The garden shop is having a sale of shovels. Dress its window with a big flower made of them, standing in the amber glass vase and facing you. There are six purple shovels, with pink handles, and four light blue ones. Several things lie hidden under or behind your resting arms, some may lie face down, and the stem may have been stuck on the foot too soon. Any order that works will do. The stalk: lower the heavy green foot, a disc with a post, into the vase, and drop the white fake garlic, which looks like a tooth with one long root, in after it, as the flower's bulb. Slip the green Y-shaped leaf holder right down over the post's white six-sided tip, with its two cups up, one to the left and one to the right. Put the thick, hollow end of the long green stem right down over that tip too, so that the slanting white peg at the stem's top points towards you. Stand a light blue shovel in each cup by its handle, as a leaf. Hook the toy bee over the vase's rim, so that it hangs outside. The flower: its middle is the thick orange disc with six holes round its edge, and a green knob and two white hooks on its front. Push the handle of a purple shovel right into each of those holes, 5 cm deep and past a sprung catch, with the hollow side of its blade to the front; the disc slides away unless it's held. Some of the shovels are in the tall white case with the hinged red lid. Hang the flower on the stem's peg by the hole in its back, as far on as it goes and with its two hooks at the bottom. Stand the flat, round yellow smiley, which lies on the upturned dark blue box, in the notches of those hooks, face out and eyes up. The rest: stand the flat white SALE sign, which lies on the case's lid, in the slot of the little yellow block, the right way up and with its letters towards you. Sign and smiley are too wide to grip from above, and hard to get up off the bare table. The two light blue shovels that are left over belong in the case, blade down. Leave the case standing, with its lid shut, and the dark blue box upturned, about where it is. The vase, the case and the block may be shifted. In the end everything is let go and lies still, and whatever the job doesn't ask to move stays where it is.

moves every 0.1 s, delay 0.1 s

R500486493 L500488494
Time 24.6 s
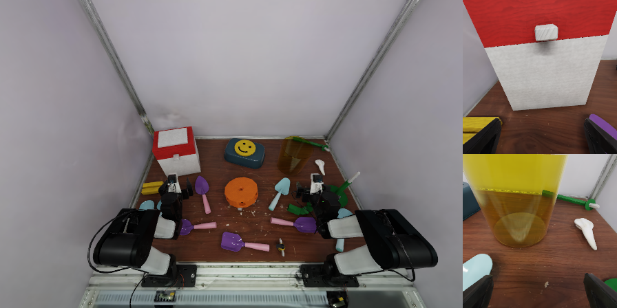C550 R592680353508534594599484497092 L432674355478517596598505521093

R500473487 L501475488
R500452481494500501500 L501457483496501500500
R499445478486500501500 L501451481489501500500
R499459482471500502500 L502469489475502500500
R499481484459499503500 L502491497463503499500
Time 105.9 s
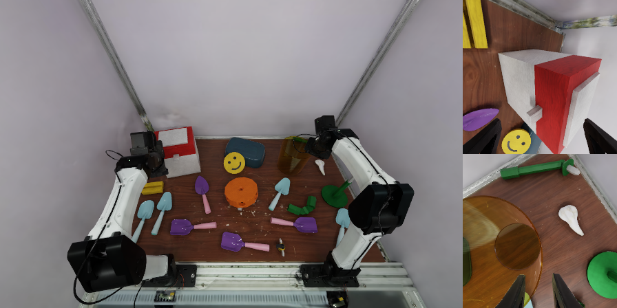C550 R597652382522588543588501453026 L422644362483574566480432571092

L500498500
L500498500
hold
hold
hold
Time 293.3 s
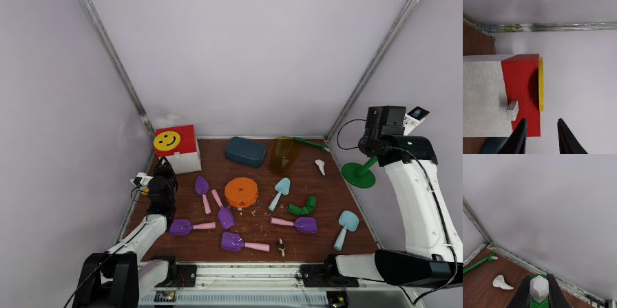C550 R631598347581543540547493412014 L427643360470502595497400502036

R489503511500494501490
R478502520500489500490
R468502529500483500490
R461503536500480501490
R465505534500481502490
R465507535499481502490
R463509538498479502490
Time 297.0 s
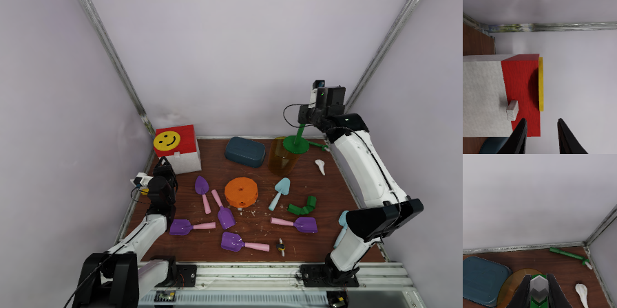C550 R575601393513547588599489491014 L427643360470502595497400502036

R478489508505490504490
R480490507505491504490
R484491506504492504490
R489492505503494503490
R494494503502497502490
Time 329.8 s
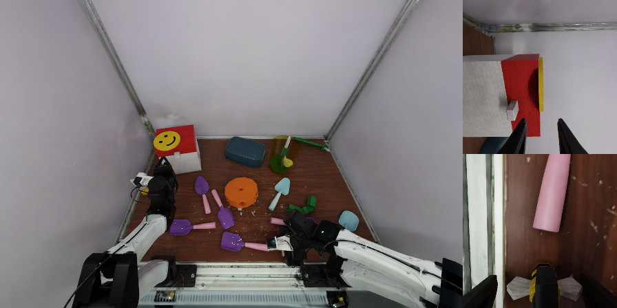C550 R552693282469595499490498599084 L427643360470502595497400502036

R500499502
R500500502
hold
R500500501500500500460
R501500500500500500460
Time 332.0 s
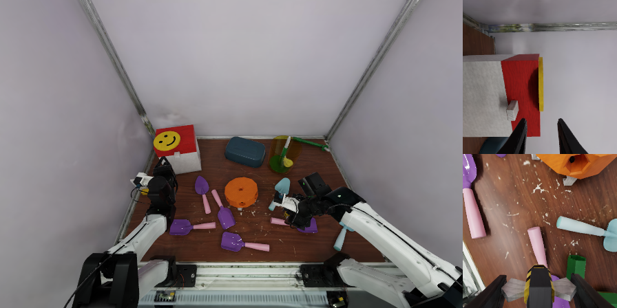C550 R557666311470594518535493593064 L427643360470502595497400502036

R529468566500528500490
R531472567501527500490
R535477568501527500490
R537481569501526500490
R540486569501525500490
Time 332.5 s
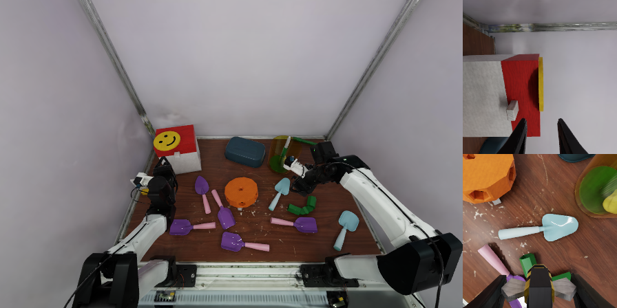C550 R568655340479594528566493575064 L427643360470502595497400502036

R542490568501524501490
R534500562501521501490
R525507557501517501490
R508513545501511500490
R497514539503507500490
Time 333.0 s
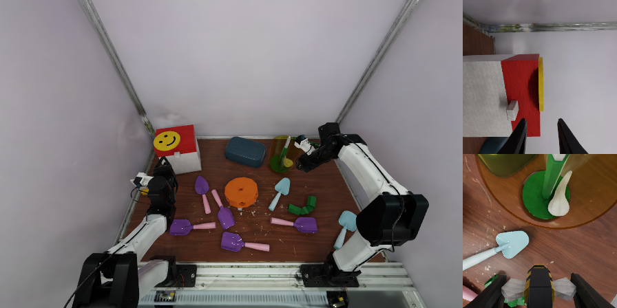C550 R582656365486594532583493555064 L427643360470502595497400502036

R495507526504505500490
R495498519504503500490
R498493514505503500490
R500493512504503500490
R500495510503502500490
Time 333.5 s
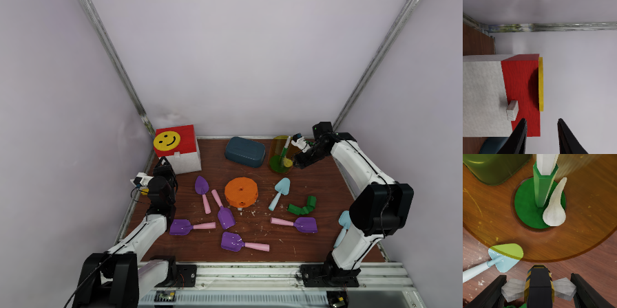C550 R581660371487594532585493553064 L427643360470502595497400502036

R500495509503502500490
R500496509503502500490
R499498506
R499499504
hold
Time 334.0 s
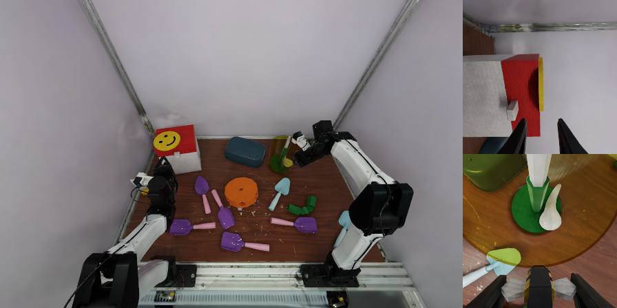C550 R581659373488593535586492551064 L427643360470502595497400502036

hold
hold
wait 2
R500502499498499500490
R499504500496498499490
R498508499494498499490
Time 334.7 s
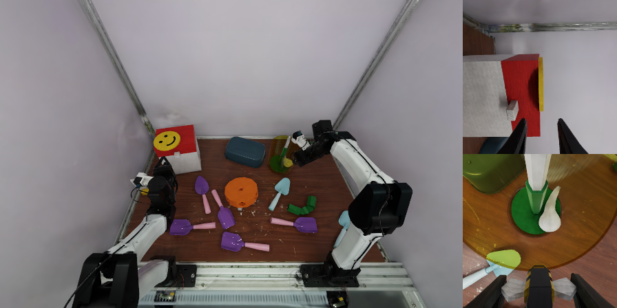C550 R581659374488593536586492551064 L427643360470502595497400502036

R498511496493498499490
R497510496495498499490
R497509496497498499490
R497508497498498500490
R498510497
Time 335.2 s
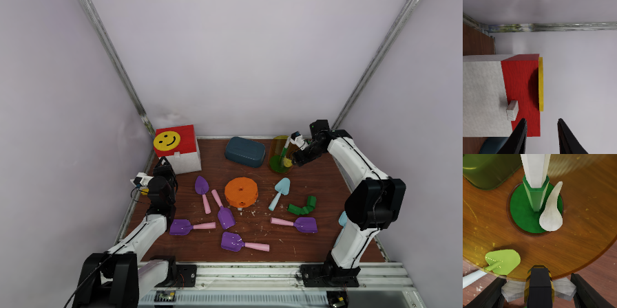C550 R580661375489594531586493551064 L427643360470502595497400502036

R498513497
R497516498
R497517498
R497514498
R497511497
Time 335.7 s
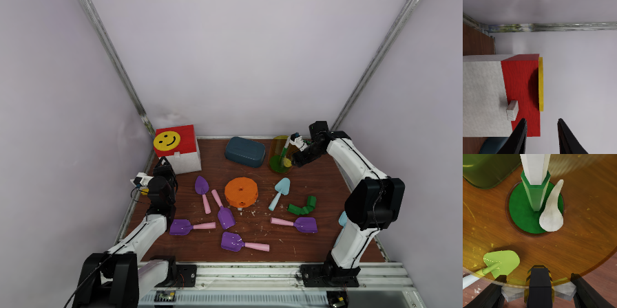C550 R581663375489594531586493551064 L427643360470502595497400502036

R497510497
R497509497
R497509497
R497509497
R498508497
R498505498
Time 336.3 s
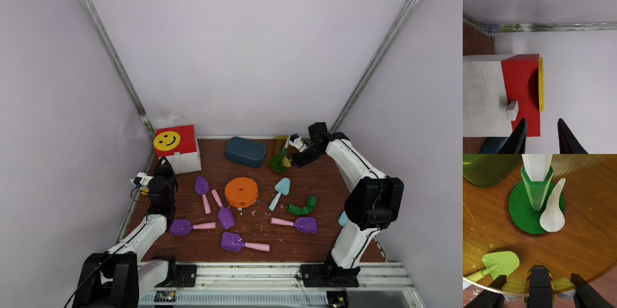C550 R580665375489595531586493551064 L427643360470502595497400502036

R499502498
R499501498
R499501498
R499501498
R499501498
R499501498
R500501498
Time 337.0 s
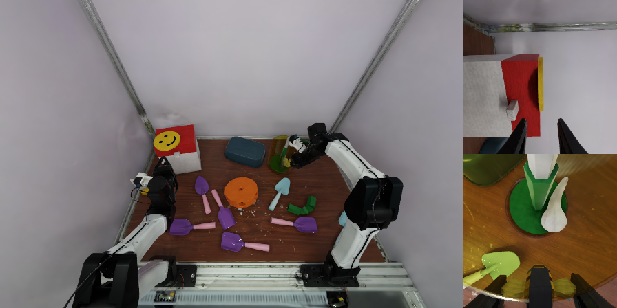C550 R580665374489595530585493552064 L427643360470502595497400502036

hold
hold
hold
hold
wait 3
R501500499500500499516
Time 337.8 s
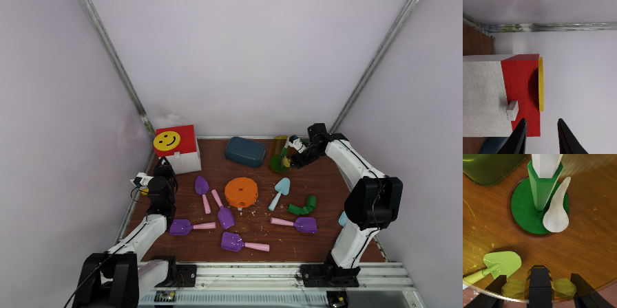C550 R579666374488595530585494553064 L427643360470502595497400502036

R501500499500500499516
R501499500500500499514
R501498500
R501498501
R501498501
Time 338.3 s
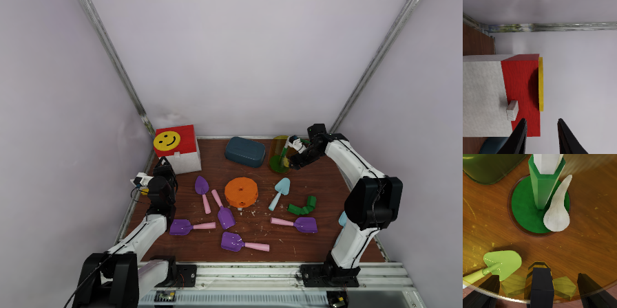C550 R579666374488595529585495553079 L427643360470502595497400502036

R503487497
R504475492
R501465481499498498485
R497457471499495497485
R491460456497492494492
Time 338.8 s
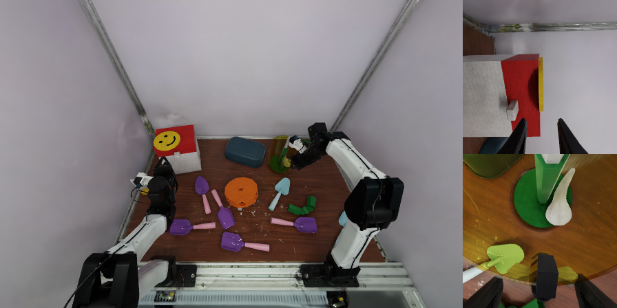C550 R580664371489596525584496554068 L427643360470502595497400502036

R485466444495488492500
R480480432490483489500
R481497422485479486500
R485519424482477483500
R489531431481475481500
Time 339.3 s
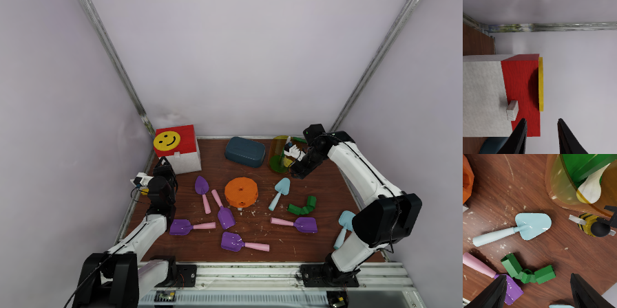C550 R572656350495599515571493570064 L427643360470502595497400502036

R491544446483474481500
R493552459485474481500
R495549473489478485500
R496544486493482488500
R499528497498489493500
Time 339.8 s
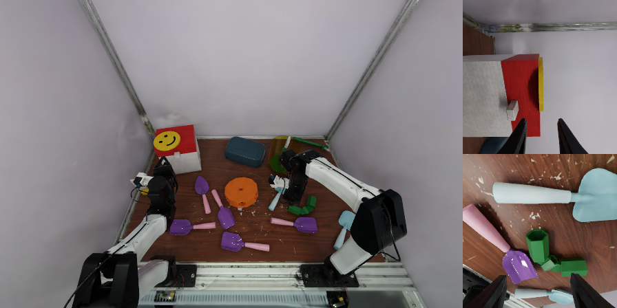C550 R566673329515599493545500589064 L427643360470502595497400502036

R501513502501494496500
R502502504502498498500
R502500502
hold
hold
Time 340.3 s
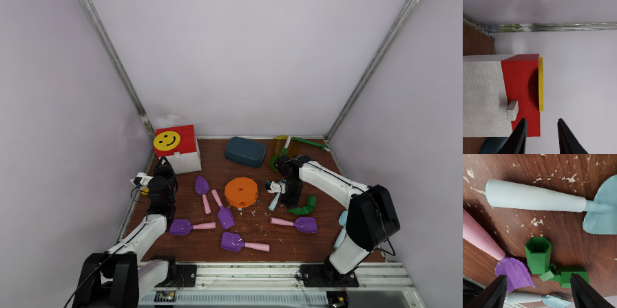C550 R566680328521598493537499593064 L427643360470502595497400502036

hold
hold
hold
hold
R502509497
R503518496
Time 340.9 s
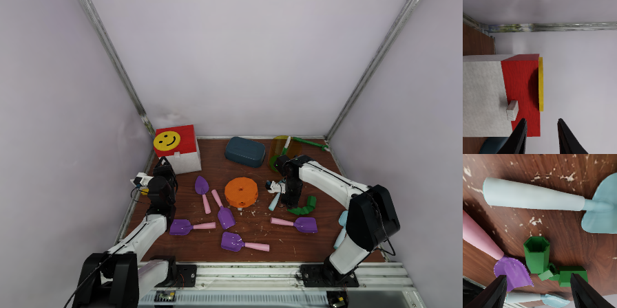C550 R566680328521597493537499593064 L427643360470502595497400502036

R505526496500499500500
R504526500
R503523504
R501519506
R500514506
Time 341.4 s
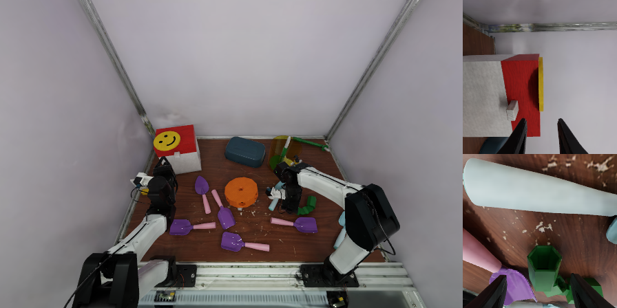C550 R568688325523597491535500594064 L427643360470502595497400502036

R501512505
R502511504
R503512502
R503512502
R503511502
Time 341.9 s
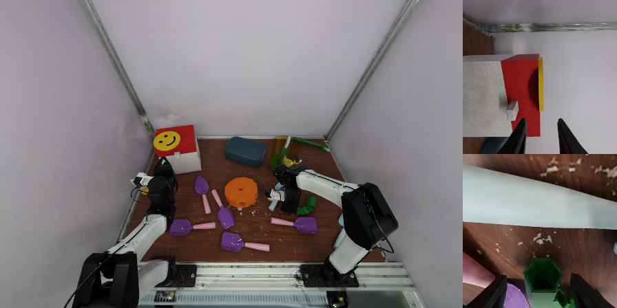C550 R568693325522597493534499594064 L427643360470502595497400502036

R503510502
R503507502
R502504502
R502503502
R502503502
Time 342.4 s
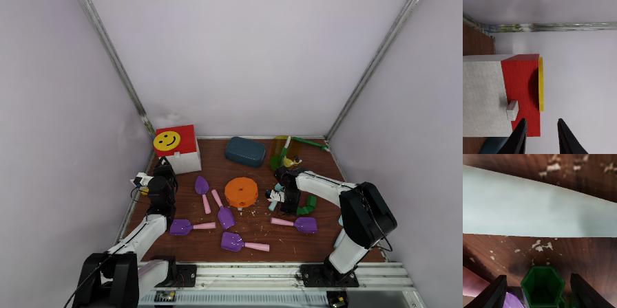C550 R568695326522597493534499594064 L427643360470502595497400502036

R502502501
R501501500
hold
R500500500499500500460
R500500500499500500460
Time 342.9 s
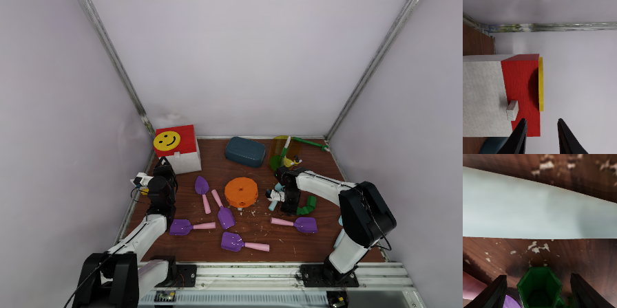C550 R569696326522597493535499594054 L427643360470502595497400502036

R500500500499500500460
R500500500500500500461
R500500500500500500461
R501500500500500500461
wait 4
R500487500
R500473500502500500490
R500457503510499500490
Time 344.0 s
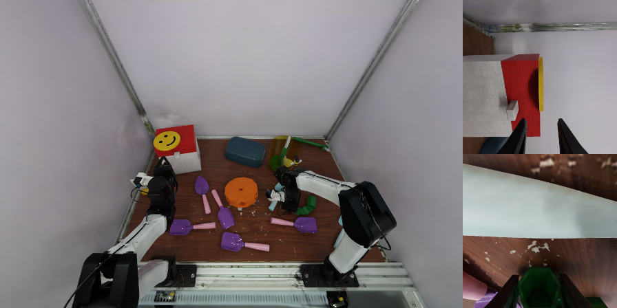C550 R569696326522597492535499594039 L427643360470502595497400502036

R499443507520498501490
R498438513530499503490
R497442517535500503490
R496452521536502504490
R494457529537503505490
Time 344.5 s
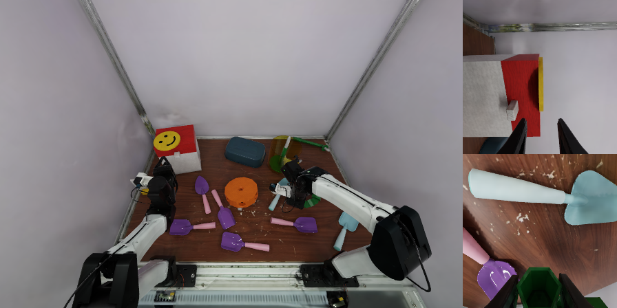C550 R570678328519596519534476591039 L427643360470502595497400502036

R491453540539505507490
R488448547542506509490
R485441554543507511490
R484437557544507513490
R484430562545508514490
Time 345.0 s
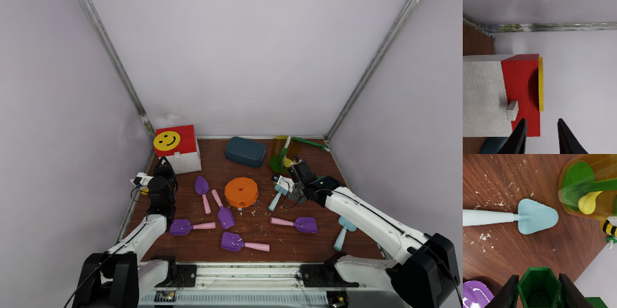C550 R568666339515583554538445574039 L427643360470502595497400502036

R484425564546508515490
R486419567547509516490
R488416570547510516490
R490416572546510516490
R494411573547511516490
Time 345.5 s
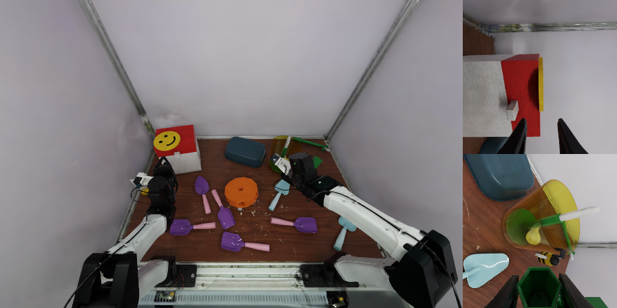C550 R563651360512555582550425543039 L427643360470502595497400502036

R497410564545510515490
R499412553543509514490
R499426533534506512490
R499438518526504510490
R498447508520502508490
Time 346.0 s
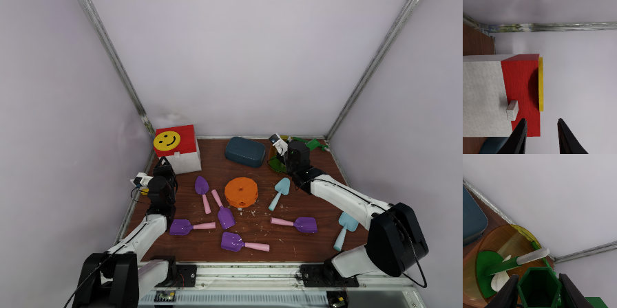C550 R562640380517530594559421515039 L427643360470502595497400502036

R498452505517502507490
R498457504515501506490
R498459503514501506490
R498464503512501506490
R498472501510500505490
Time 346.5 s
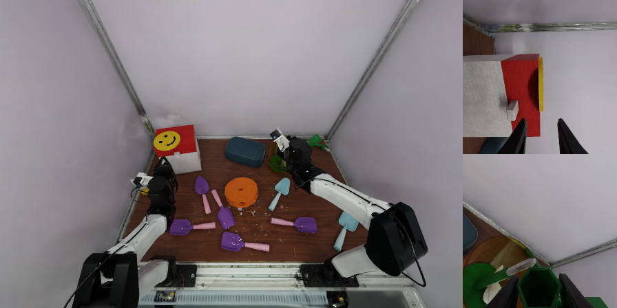C550 R562633382517521596562422506039 L427643360470502595497400502036

R499481500507500503490
R500489498504500502490
R500494498
R501497498
R501498498
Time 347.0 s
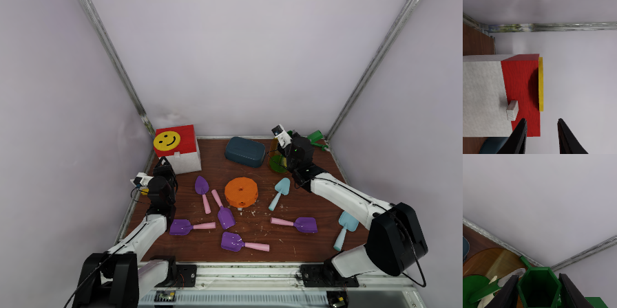C550 R562628383518514597564423500039 L427643360470502595497400502036

R500499498
hold
R500502499
R500503500
R500503500
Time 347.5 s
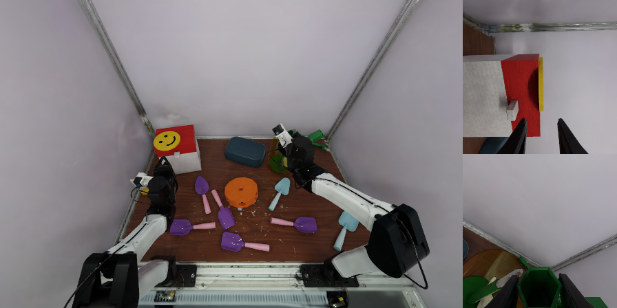C550 R562626383518513597565424499039 L427643360470502595497400502036

R500503500
R500503500
R500503500
R500503500
R500503500
R500503500
R499503500
R493503509499501500490
R488503518
R483502526499503500490
R481505527499503500490
R484508523498503500490
R489508517498503499490
R492507515498503499490
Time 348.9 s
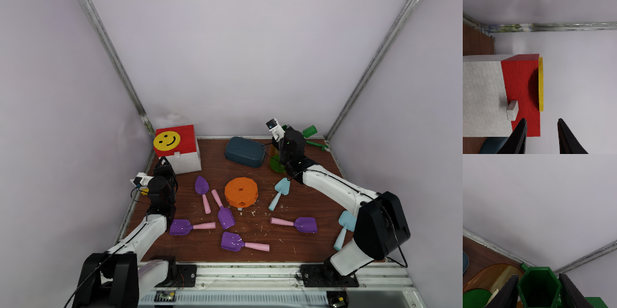C550 R557625390520513597565424497039 L427643360470502595497400502036

R492506513498503499490
R492507513498503499490
R492509512
R492510512
R492510512
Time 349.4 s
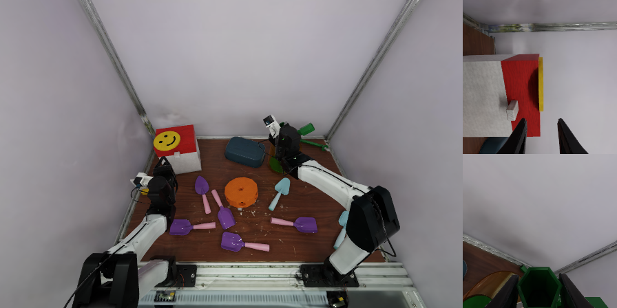C550 R555625394522513597565425495039 L427643360470502595497400502036

R492509512
R493509509
R494508506
R495509505
R495508505
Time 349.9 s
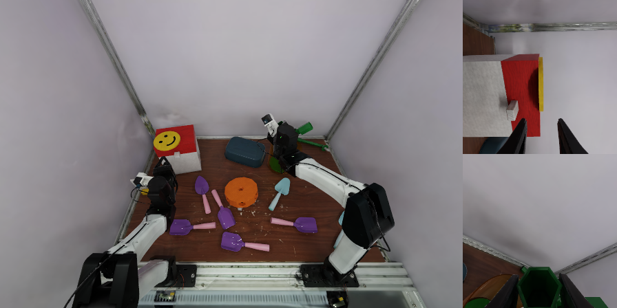C550 R554625396523513596565424495039 L427643360470502595497400502036

R496508505
R496508505
R496508504
R497506503
R499502501
hold
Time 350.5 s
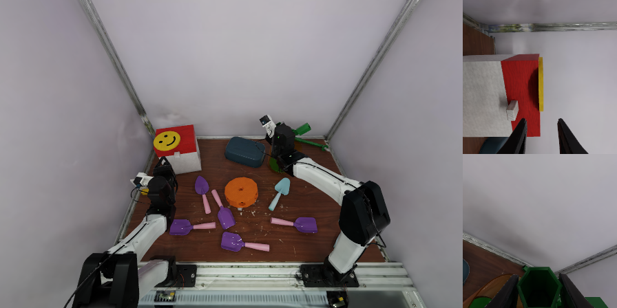C550 R553627397523515596564424496039 L427643360470502595497400502036

R501498500
R501498500
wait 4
R501502500501501501490
R502505500502502502490
R502505500
R501509500
R500514500
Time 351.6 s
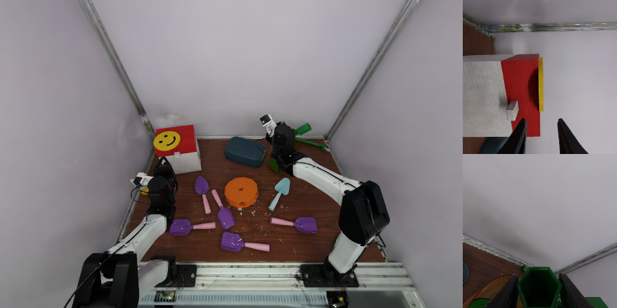C550 R553626397524513596565425494039 L427643360470502595497400502036

R500516500
R499520500
R499522500
R499520500
R499518499
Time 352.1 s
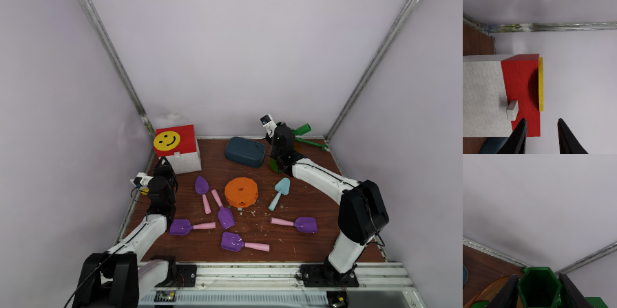C550 R553627398525512596566425493039 L427643360470502595497400502036

R499515499
R499513499
R500514499
R500514499
R499512499
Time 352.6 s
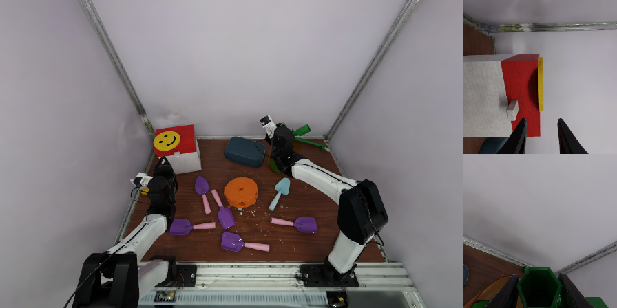C550 R553629397525512596566425493039 L427643360470502595497400502036

R499507500
R499502500
hold
hold
hold
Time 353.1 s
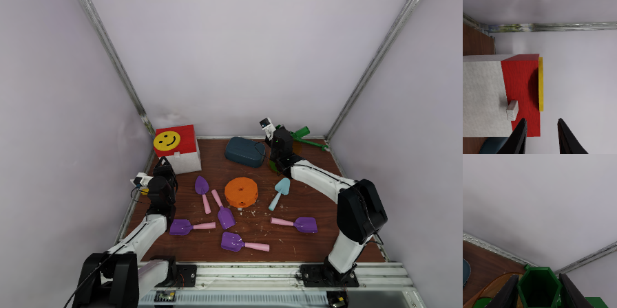C550 R553631397525513596566425493039 L427643360470502595497400502036

hold
R500504500499499499490
R500506500
R500508500
R499508501
R499510501
R499511501498499499490
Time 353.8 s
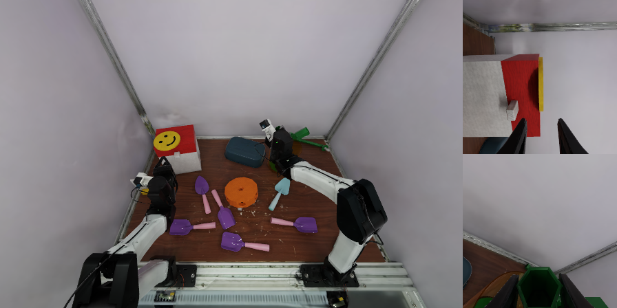C550 R553633397524513596566425493039 L427643360470502595497400502036

R500513501498499498490
R500515501497499498490
R499517501497499498490
R499519501496499498490
R499519501496499498490
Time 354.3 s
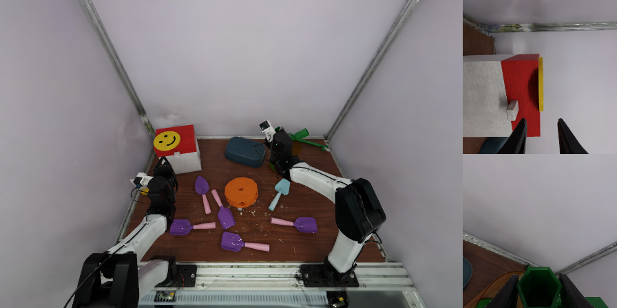C550 R553635397524512596566425493039 L427643360470502595497400502036

R500516500497499498490
R500514500497499499490
R500514500497499499490
R500515501497499499490
R500516501497499499490
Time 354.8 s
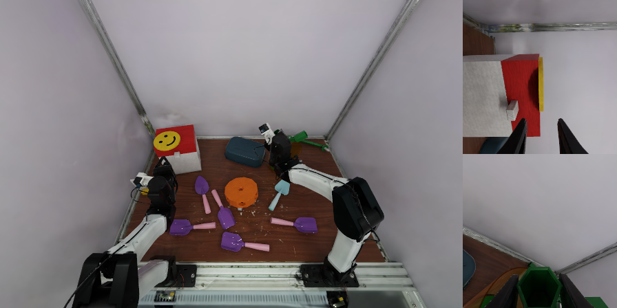C550 R553639397524513596566425494039 L427643360470502595497400502036

R500517501497499499490
R500515501
R500515500
R500515500
R500515500
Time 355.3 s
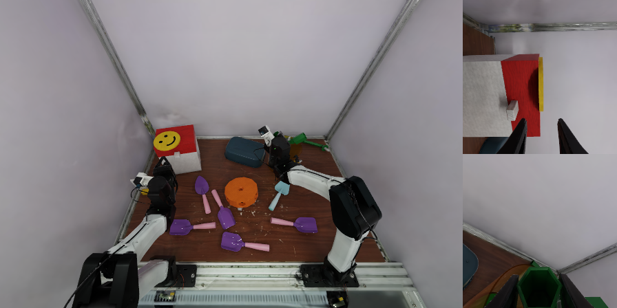C550 R553642397524514596565425495039 L427643360470502595497400502036

R500515501
R500515501
R500515501
R500514500
R500513500
